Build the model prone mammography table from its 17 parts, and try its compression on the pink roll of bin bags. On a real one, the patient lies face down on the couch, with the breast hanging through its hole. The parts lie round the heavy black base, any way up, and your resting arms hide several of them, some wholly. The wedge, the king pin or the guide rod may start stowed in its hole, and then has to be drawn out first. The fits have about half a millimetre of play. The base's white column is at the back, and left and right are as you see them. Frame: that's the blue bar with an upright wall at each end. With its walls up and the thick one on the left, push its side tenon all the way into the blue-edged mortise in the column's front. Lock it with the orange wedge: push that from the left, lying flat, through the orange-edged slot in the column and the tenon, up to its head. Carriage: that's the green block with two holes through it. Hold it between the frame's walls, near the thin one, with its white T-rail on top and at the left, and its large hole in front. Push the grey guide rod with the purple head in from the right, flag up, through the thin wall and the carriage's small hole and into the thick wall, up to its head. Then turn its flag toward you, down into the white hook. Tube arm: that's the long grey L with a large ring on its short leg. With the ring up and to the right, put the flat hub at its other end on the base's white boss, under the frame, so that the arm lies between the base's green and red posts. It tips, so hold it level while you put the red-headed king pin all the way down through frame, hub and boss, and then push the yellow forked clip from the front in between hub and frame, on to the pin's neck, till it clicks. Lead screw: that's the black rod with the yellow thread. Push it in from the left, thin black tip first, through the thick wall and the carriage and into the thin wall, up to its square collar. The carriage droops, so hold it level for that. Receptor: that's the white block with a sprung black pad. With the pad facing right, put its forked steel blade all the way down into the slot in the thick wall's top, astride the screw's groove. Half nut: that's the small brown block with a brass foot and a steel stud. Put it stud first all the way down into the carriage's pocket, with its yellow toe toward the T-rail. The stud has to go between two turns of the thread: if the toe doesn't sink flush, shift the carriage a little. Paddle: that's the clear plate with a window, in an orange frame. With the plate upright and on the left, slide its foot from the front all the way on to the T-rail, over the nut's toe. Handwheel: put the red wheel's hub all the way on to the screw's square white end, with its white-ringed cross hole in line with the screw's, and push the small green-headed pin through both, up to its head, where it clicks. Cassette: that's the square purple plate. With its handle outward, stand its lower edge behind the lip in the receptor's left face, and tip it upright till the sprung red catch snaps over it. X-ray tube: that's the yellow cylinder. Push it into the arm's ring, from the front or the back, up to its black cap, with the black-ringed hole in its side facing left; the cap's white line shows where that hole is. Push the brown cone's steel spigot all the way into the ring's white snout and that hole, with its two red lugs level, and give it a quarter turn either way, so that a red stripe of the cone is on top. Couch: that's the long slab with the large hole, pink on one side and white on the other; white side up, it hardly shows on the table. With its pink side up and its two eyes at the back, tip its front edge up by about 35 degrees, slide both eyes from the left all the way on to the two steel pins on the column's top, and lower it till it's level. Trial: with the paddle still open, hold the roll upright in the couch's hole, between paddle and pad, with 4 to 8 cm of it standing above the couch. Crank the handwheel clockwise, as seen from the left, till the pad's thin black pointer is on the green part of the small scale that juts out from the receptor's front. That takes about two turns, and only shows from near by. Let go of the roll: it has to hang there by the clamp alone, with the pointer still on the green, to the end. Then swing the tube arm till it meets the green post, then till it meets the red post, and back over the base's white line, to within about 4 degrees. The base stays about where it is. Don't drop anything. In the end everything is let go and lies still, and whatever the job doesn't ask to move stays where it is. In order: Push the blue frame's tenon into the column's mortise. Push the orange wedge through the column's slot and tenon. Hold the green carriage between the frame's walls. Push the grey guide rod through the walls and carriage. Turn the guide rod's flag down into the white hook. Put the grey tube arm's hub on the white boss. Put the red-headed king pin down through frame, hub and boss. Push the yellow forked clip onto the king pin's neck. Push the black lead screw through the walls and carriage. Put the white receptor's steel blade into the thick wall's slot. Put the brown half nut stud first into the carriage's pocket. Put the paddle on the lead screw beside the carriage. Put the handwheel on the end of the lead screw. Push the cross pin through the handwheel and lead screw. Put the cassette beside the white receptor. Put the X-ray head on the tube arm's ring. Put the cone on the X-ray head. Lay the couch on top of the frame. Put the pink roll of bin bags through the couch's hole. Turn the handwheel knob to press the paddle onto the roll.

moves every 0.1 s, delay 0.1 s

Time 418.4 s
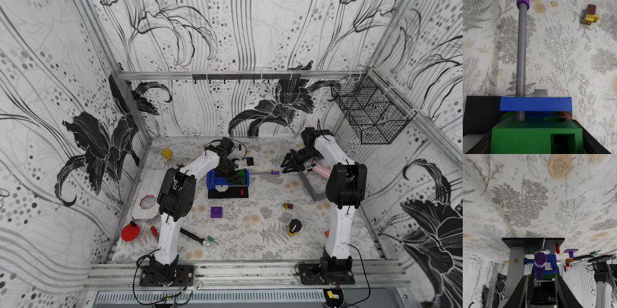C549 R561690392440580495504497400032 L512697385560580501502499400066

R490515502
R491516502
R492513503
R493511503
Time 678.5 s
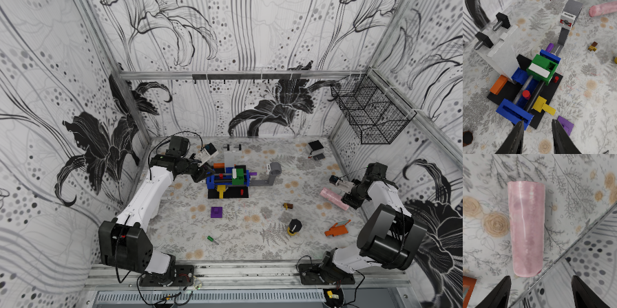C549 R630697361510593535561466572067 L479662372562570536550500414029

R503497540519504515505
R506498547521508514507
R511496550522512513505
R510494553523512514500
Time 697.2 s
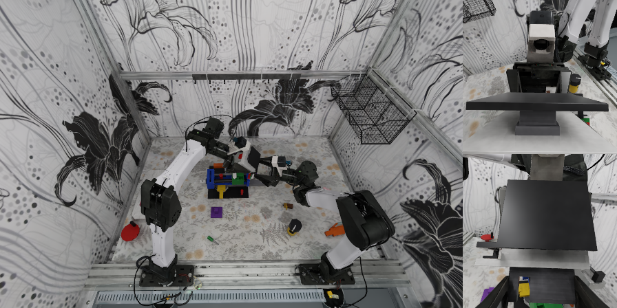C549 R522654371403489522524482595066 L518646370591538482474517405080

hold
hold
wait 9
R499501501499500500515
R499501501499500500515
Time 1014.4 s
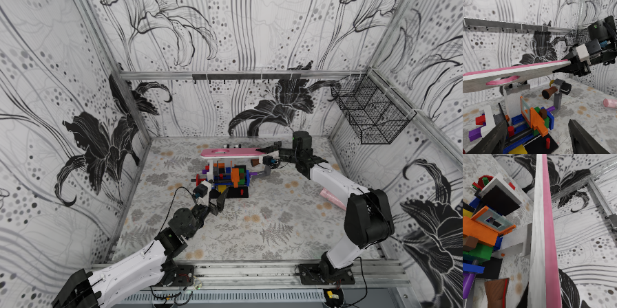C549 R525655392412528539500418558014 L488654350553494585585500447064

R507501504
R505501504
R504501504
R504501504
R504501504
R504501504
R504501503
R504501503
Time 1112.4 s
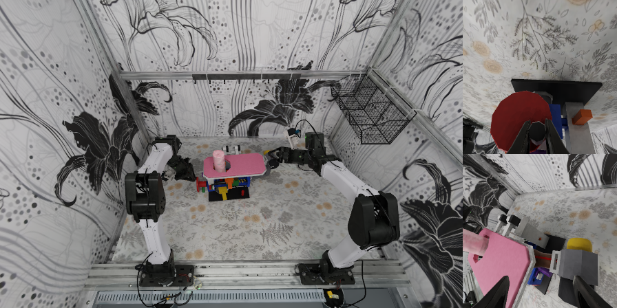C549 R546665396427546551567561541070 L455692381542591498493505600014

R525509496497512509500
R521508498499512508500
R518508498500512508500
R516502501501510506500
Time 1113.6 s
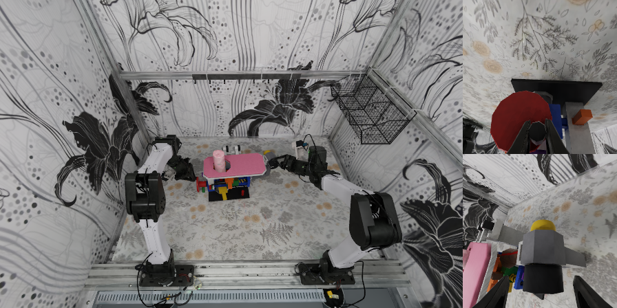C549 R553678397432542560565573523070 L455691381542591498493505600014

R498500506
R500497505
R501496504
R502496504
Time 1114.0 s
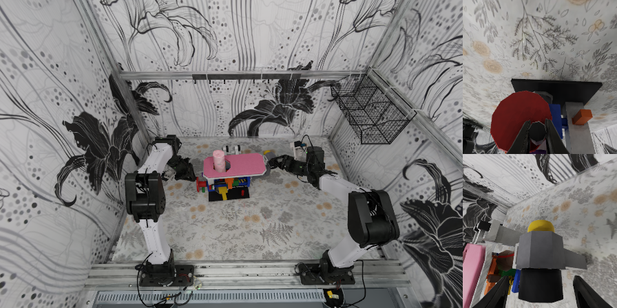C549 R552679398432542560565573522070 L455691381542591498493505600014

R502496503
R502496503
R501496502
R501496502
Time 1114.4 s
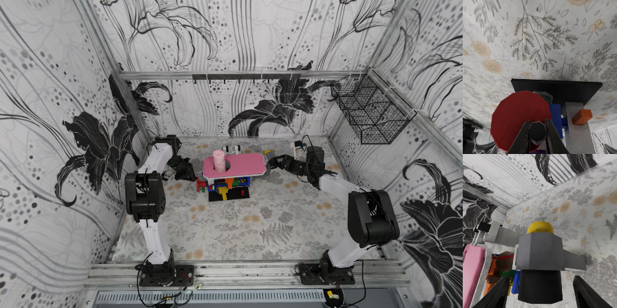C549 R552679398433542561565572522070 L455691381542591498493505600014

R501496502
R500496501
R500496501
R500496501
R500496501
R500497501
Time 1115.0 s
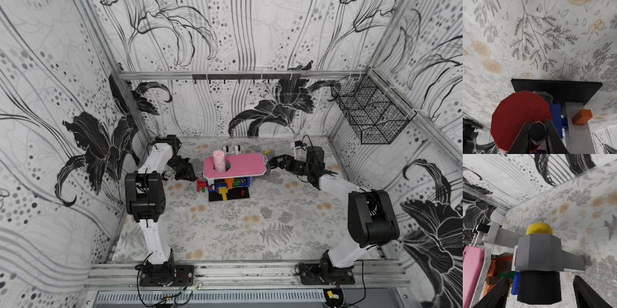C549 R552679398433542561566572522070 L455691381542591498493505600014

R500497500
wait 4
L500500500500500500518
L500500500500500500518
L499501500500500500515
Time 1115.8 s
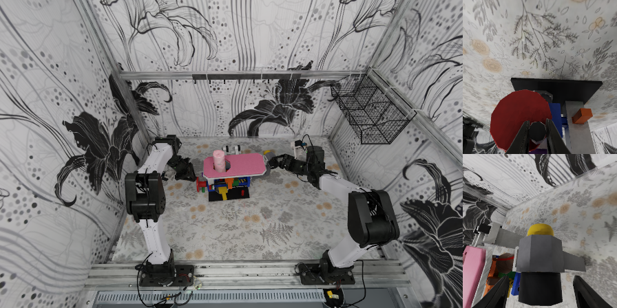C549 R552679398433542562566572522070 L456691381544590498494505600023

L491503498499499504500
L492503497498499504500
L492503497498499504500
R499500501500500500507 L486493498499499504500
R497501503500500500507 L481482499499498504500
R491504508 L478472499499499504500
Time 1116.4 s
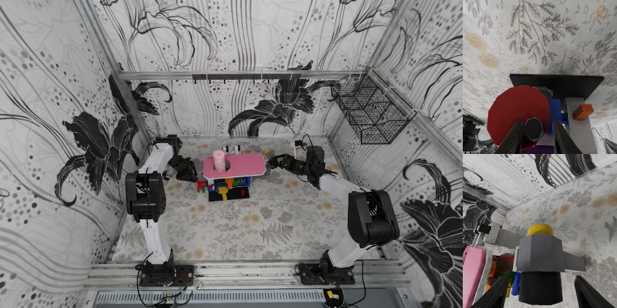C549 R552678398433542562566572522073 L457691381545589499495504600031

R485508513499500501500 L475466500500499504500
R487511512 L478478497499499504500
R490518512496501500500 L480483493497500504500
R493520510496501500500 L481485493496500504500
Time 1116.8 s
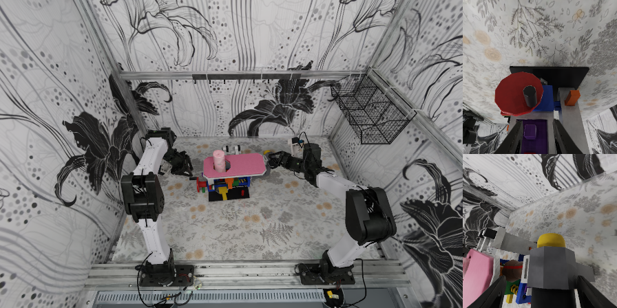C549 R549676401432540562565572525077 L453681383545589501493502600031

R491518510497501500500 L481481496498500504500
R493517507 L482486496499500504500
R495515506 L484489494498500504500
R496514505 L485491494498500504500
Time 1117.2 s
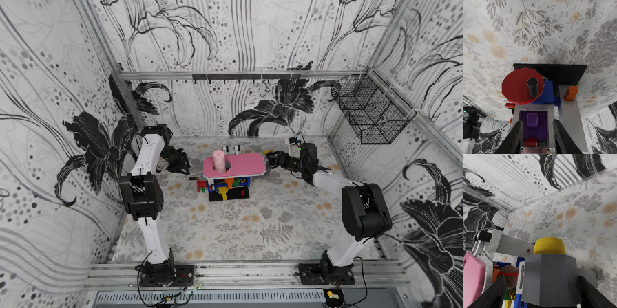C549 R547678403432540562564573524077 L451677383545589500494503600031

R496514506 L484489497499500504500
R496515505 L484490497499499504500
R496515505 L484490497499499504500
R496515504 L485491496498499504500
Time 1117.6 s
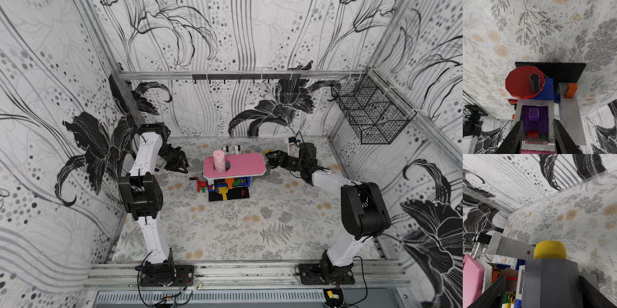C549 R546679404432540562564573524077 L449673382546589500494503600031

R496515504 L485492495498500504500
R496515504497500499500 L486494493496500504500
R497515503 L488496492496500504500
R498514502497500499460 L488496492495500504500
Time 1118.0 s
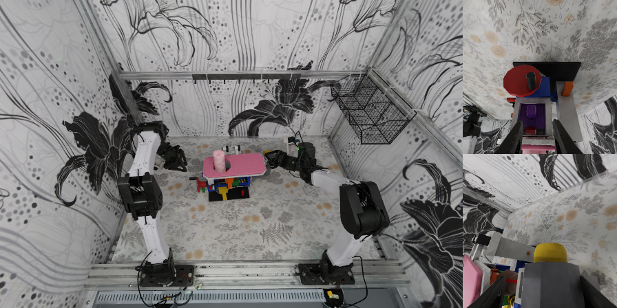C549 R545679405433540562564573524077 L448672383545589502494501600031

R498515501497500499460 L489496492496500504500
R497514500497499500460 L489496492495500504500
R496513500497499500460 L489496492495500504500
R497513499497499499460 L489497491495500504500
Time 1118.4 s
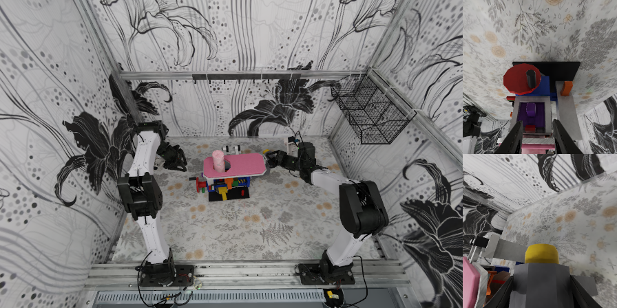C549 R546679406433540563565573523057 L448672383545589502494501600031

R497512498497499499460 L492499490494500504500
R497512497497499499490 L495500489493500503500
R497512497497499499490 L498499489493500501500
R497512497497499499490 L500499489493500500500
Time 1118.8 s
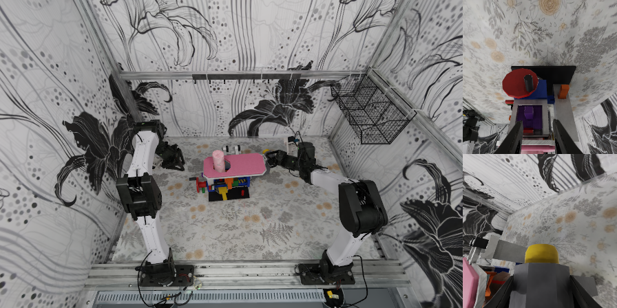C549 R546679406433539563565573523057 L445671384542591504493499600031

R497512497497499499490 L501499489493500499500
R497512497497499499490 L501499489493500499500
R497512497497499499490 L501499489493500499500
R497512497497499499490 L501499489493500499500
R497512497497499499490 L501499489493500499500
R497512497497499499490 L501499489493500499500
R497512497497499499490 L501499489493501499500
R497512497497499499490 L501499489493501499500
R497512497497499499490 L502499489493501499500
R497512497497499499490 L502499489493501499500
R499505499498500499490 L502500488494500499500
R500499500500500500490 L502500488494500499500
R500499503500499500490 L502500488494500499500
R500499506500498500490 L502500489495500499500
R499499506 L502500489494500499500
R499499505 L502500489495500499500
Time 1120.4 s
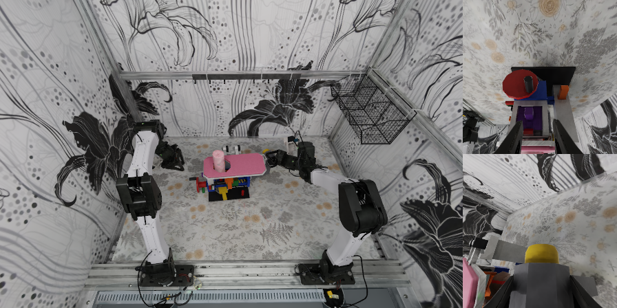C549 R546679407433540563565573523057 L445671384542591504493499600031

R500499504 L502500489494500499500
R500499504 L502500489494500499500
R499499504 L502500489495500499500
R500498504 L502500489495500499500
R499498504 L502500489495500499500
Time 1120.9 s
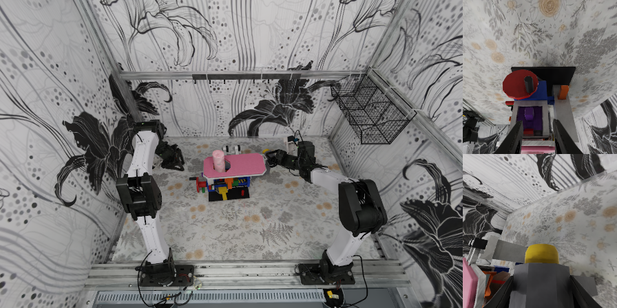C549 R546679407433540562565573522057 L445671384542591504493499600031

R500498504 L502499489495500499500
R499499504 L501498489495500499500
R499499504 L501499489495500499500
R499498504 L502499489495500499500
R499498504 L502499489495500499500
R500498504 L501499489495500499500
R503499492501504500490 L501499490495500499500
R506499480500509500490 L501499489495500499500
R509499471500513500490 L501499489495500500500
R510499466499516500490 L502499489495500500500
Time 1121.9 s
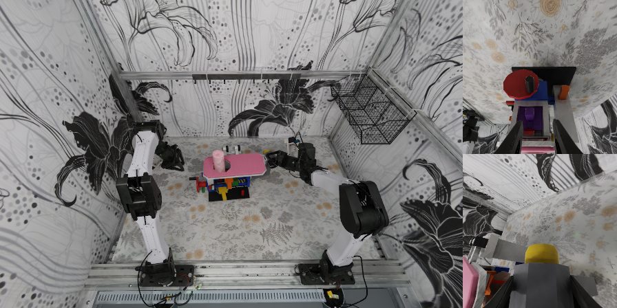C549 R546679404435539565565573521057 L445672384542591504493499600031

R509500466498517500490 L502499489495500500500
R509500466498517500490 L502499489495500500500
R508500466498517500490 L502499489495500500500
R507501466498517501490 L501499489495500500500
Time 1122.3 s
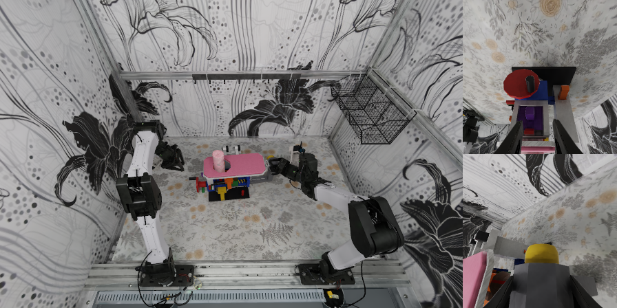C549 R549679394446540574568572510057 L445672384542591504493499600031

R506501466498517501490 L502499489495500500500
R505501467499517501490 L502499489495500500500
R504501475499513501490 L501499489495500500500
R503501479499511501490 L501499489495500500500
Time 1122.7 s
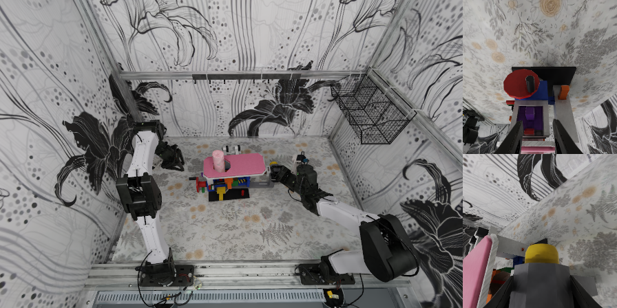C549 R550679385459540582569572500057 L445672384542591504493499600031

R502501481499510501490 L501499489495500500500
R502501480499509501490 L501499489495500500500
R502501481498508501490 L501499489495500500500
R502501486498506501490 L500499490495500500500
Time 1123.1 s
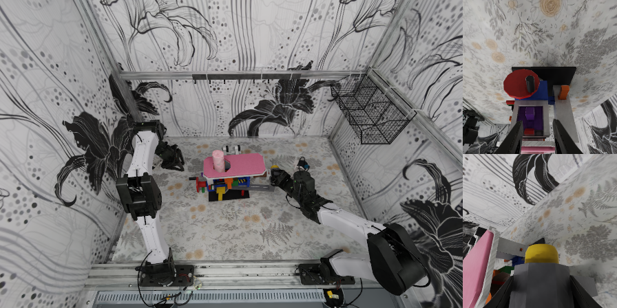C549 R550679380467540585569572494057 L445672384542591504493499600031

R502502487498505501490 L501499489495500500500
R502502487499505502490 L501499490495500499500
R502502488499504502490 L501499490495500499500
R502502488499505502490 L501499490495500499500
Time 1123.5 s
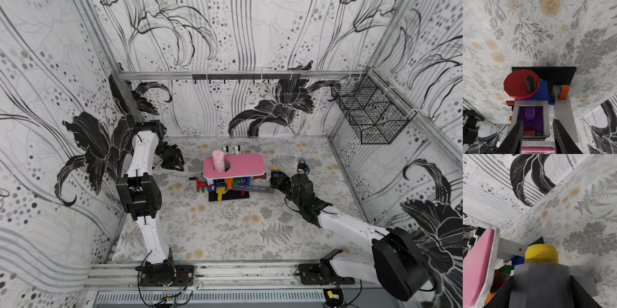C549 R549678377470540587569572490056 L445672384542591504493499600031

R502502488499505502490 L501499489495500500500
R502502488499504502490 L501499489495500500500
R502502491499503502490 L501499489495500499500
R502502493 L501499490495500499500
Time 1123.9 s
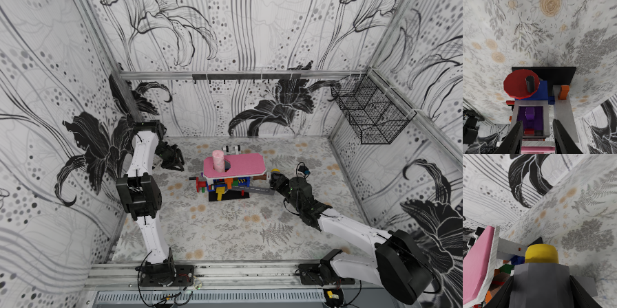C549 R549679375473540588569572488056 L445672384542591504493499600031

R502502494 L501499489495500499500
R502501494 L502499489495500499500
R502502494 L501499489495500500500
R502502494 L501499489495500500500
R502502495 L501499489495500500500
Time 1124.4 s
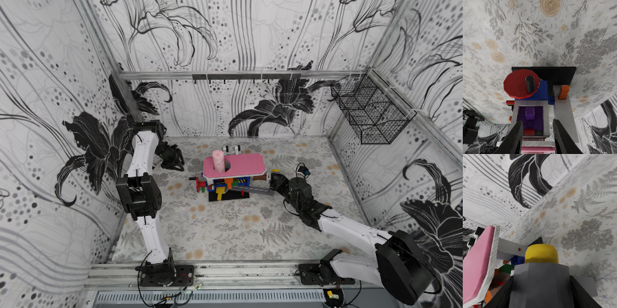C549 R549679375474540588569572488056 L445672384542591504493499600031

R502502496 L501499489495499499500
R502502496 L502499489495499499500
R502502496 L502499489495500499500
R502502496 L502499489495500499500
R502502496 L501500490495500500500
R502502496 L501500490495500500500
R502502496 L501500490495500499500
R502502496 L501500490495500499500
R502502497 L501500490495500499500
R502502496 L501500490495500500500
R503500508499496501490 L501500490495500500500
R504498520500492500490 L501500490495500499500
R502498519500491500490 L501500490495500499500
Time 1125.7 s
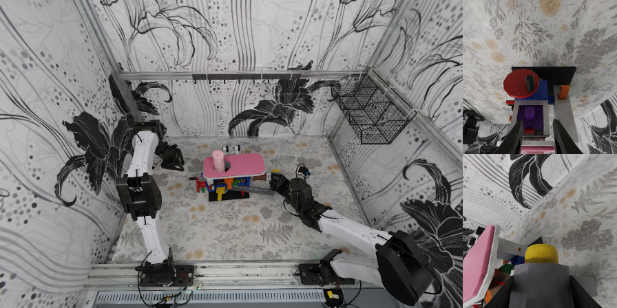C549 R549679375473540588568572488056 L445671384542591504493499600031

R499495525502489498490 L501500490495500499500
R498494526503488498490 L501500489495500500500
R498494525503488498490 L501500490495500500500
R497494523504488498490 L502500489495500499500
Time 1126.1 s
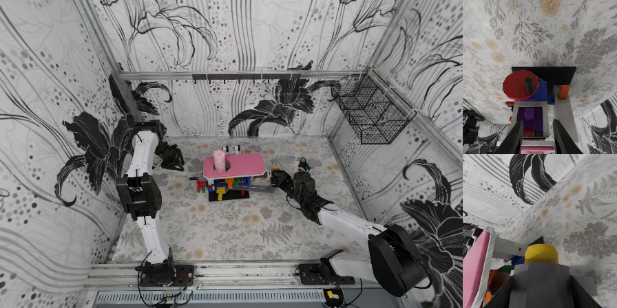C549 R550680380465541584568573493056 L445671384542591504493499600031

R496494521504490498490 L502500490495499499500
R496494520504490498490 L502500490495500499500
R497494519504491498490 L501500490495500500500
R498494518504493498490 L501500490495500500500
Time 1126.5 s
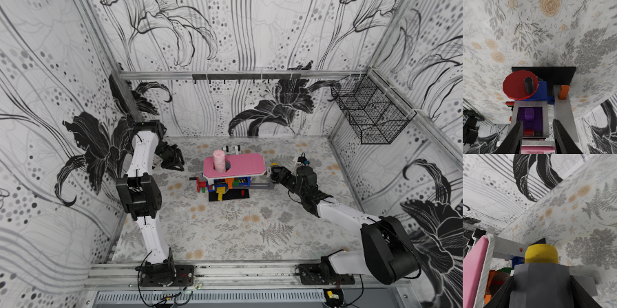C549 R550680385459541582568573498056 L445671384542591504493499600031

R498494515503494498490 L501500490495500499500
R498494515503494498490 L501500490495499499500
R498494516503494498490 L501500490495499499500
R498495515503494498490 L501500490495500500500
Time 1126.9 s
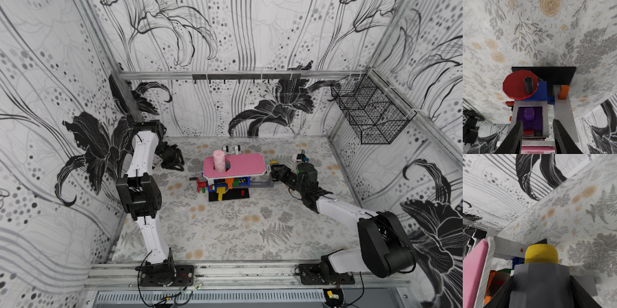C549 R550679387456541580569573501056 L445671384542591504493499600031

R499496512503495498490 L501500490495500500500
R499496509503497499490 L501500490495500499500
R499496508503497499490 L501500490495500499500
R499496508503497499490 L502500489495500499500
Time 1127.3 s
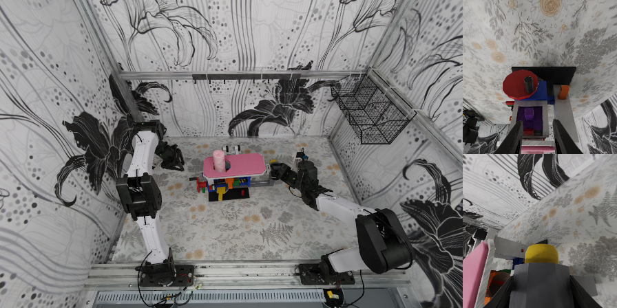C549 R550679389454541579569572503056 L445671384542591504493499600031

R499496508503497499490 L501500489495500500500
R499496507503498499490 L501500490495500500500
R500496505503499499490 L501500490495500499500
R500496503 L501500490495500499500
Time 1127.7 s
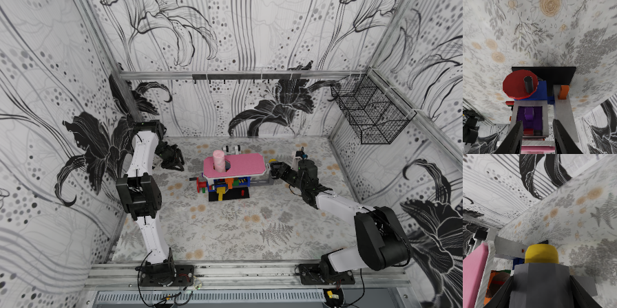C549 R550679390453540578569572504056 L445671384542591504493499600031

R500497503 L502500490495500499500
R500497502 L502500490495500500500
R501497502 L501500489495500500500
R501497502 L501500490495500499500
R501497502 L501500490495499499500
R501497502 L502500490495500499500
R501497502 L501500489495500500500
R500498502 L501500490495500500500
R500497501 L501500490495500499500
R500497501 L501500490495500499500
R500498501 L501500490495500499500
R500498501 L501500490495500500500
R500498501 L502500490495500500500
R500498501 L501500490495500499500
R500498500 L501500490495499499500
R500499500500500500490 L501500490495499499500
R500499500500500500518 L501500490495500500500
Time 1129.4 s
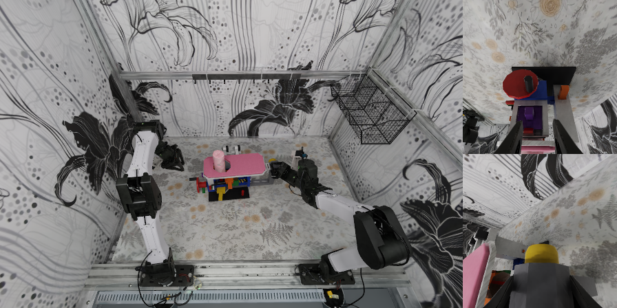C549 R550679390452540578569572506056 L445671384542591504493499600031

R500499500500500500518 L501500490495500500500
R500499500500500500516 L501500490495500499500
R501504497 L501500490495500499500
R501507496497499500500 L502500490495500499500
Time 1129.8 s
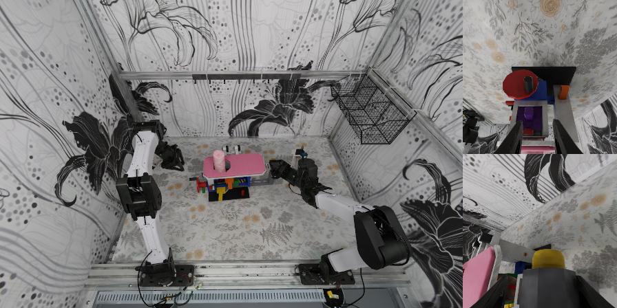C549 R549677391453537580569572507073 L445671384542591504493499600031

R501507496497499500500 L502500489495500500500
R508501484497499500500 L501500489495500500500
R516495473497500499500 L501500490495500499500
R515496474497499499500 L501500490495500499500
R517494472 L502500489495500499500
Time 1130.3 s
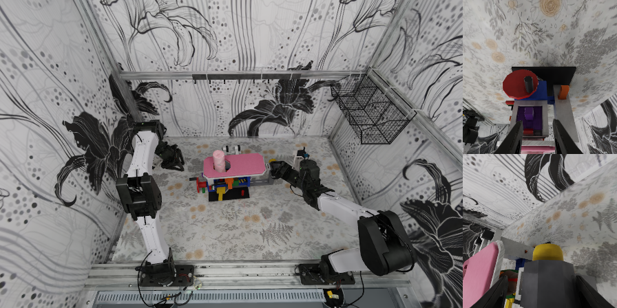C549 R551674388453537580569572508073 L445671384542591504493499600031

R516502473495499499500 L501500490495500500500
R517508471493500499500 L501500490495500500500
R512510477493499499500 L501500490495500499500
R510511480493499499500 L501500490495499499500
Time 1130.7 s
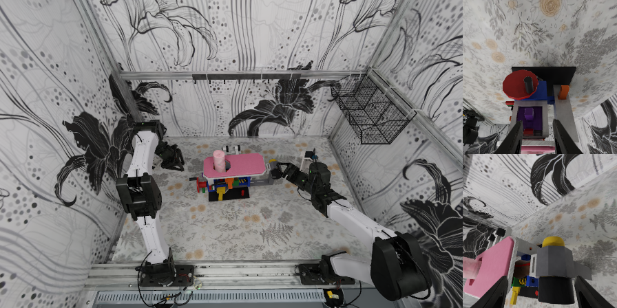C549 R555669382452534581569572510073 L445671384542591504493499600031

R510514482493499499500 L501500490495500499500
R510513481493500499500 L501500490495500500500
R509511482494500499500 L501500490495500500500
R508511484494499499500 L501500490495500499500
